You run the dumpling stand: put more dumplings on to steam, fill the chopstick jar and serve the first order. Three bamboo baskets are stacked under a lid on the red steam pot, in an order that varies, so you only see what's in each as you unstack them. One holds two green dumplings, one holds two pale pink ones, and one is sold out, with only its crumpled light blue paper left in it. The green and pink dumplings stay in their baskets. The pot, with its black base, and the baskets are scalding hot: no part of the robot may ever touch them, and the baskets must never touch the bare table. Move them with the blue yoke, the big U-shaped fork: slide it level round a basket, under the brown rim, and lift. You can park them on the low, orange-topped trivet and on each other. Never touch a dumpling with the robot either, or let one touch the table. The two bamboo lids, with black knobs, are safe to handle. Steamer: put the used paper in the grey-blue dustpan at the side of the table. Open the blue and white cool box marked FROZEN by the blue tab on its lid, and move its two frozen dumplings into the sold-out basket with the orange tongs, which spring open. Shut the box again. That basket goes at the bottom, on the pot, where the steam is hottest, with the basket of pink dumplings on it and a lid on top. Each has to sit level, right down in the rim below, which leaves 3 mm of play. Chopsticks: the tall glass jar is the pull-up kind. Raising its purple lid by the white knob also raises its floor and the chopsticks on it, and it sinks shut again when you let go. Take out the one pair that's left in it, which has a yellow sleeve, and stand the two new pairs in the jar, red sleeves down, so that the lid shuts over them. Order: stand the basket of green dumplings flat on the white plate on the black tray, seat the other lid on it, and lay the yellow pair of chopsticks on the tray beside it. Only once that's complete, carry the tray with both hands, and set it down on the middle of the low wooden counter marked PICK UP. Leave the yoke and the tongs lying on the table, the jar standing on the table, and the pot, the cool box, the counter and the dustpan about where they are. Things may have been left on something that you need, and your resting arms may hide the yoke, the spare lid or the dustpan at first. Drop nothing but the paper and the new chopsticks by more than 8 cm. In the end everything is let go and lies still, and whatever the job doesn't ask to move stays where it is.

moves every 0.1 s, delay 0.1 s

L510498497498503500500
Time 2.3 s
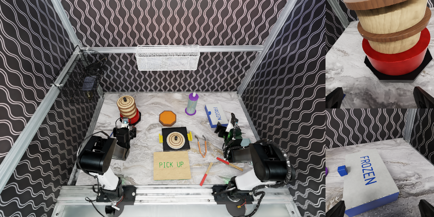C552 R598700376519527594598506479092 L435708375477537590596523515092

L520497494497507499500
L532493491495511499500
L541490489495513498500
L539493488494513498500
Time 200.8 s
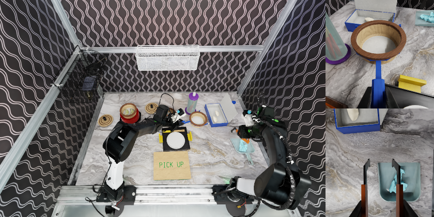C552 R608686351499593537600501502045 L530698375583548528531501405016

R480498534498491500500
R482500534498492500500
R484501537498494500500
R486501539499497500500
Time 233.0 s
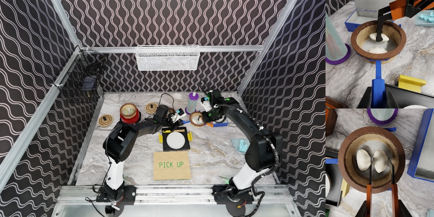C552 R563689375489595530595501532034 L530698375583548528531501405016

R500503503500501500500
R500500502500501500514
R500500501500501500510
R500500501500501500505
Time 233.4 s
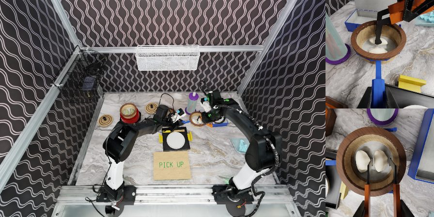C552 R563690375489594531595501532042 L530698375583548528531501405016

hold
hold
hold
hold
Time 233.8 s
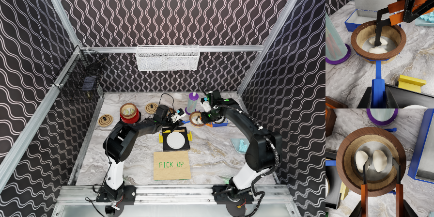C552 R563690375489594531595501531044 L530698375583548528531501405016

R500488499
R501477498498500500500
R501467497497500499500
R501464496495500499500
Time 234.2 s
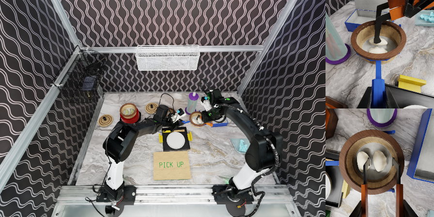C552 R562685376489594532595501531044 L530698375583548528531501405016

R501471493493500498500
R502479491492500498500
R502491491493500498500
R502498492495499498500
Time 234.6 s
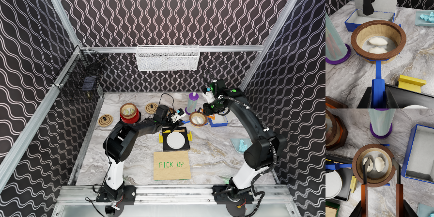C552 R562671378488593535595501531044 L530698375583548528531501405016

R501505494495499499500
R501505496496499499500
R501505497497499499500
R501504498
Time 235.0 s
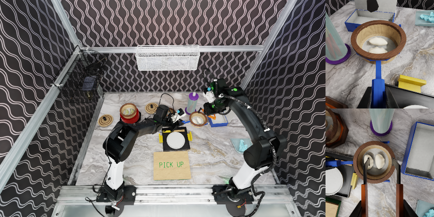C552 R562670376488594533595501530044 L530698375583548528531501405016

R500504498
R500504498
R500504498
R500504500
R500503500
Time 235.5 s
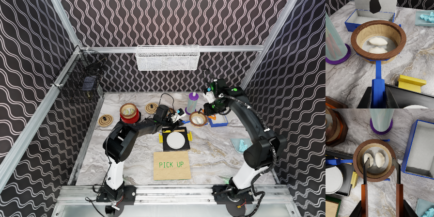C552 R563671376489594532595501530044 L530698375583548528531501405016

R500502501
hold
hold
hold
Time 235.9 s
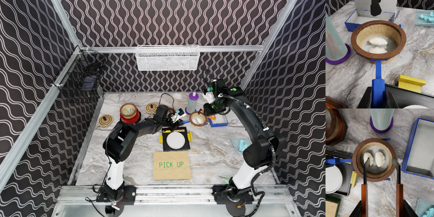C552 R563672376489594531595501531044 L530698375583548528531501405016

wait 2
R509500496502502500500
R518499492504504500500
R530497487507506500500
R540490484511507501500
R537486488513506501500
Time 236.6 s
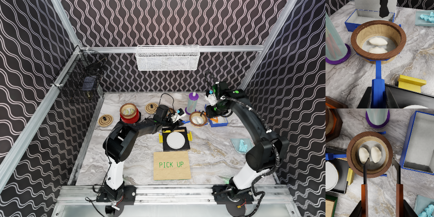C552 R568673372490594531596501528044 L530698375583548528531501405016

R536484491514506501500
R535487493514506501500
R539489492513506501500
R527491495510504500500
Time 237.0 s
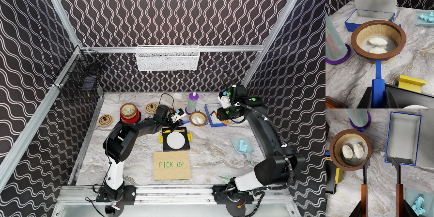C552 R581669368493591542598499519044 L530698375583548528531501405016

R527489497511503500500
R529490497512503501500
R538490494513505501500
R529490496512504500500
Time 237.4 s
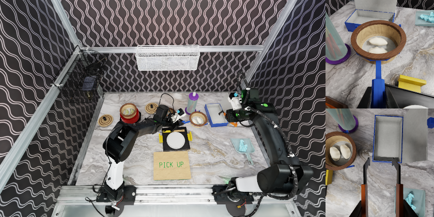C552 R592667366496587549599498513044 L530698375583548528531501405016

R526490500513503500500
R529492503514503501500
R538494502515505501500
R529493503513504500500
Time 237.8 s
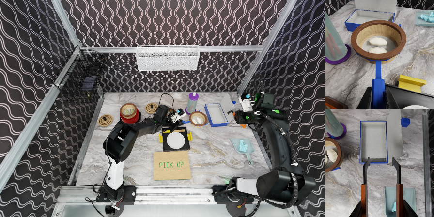C552 R603666364499582557600498505044 L530698375583548528531501405016

R526495508514503499500
R529499512516504499500
R537503513517506500500
R539509517518507499500
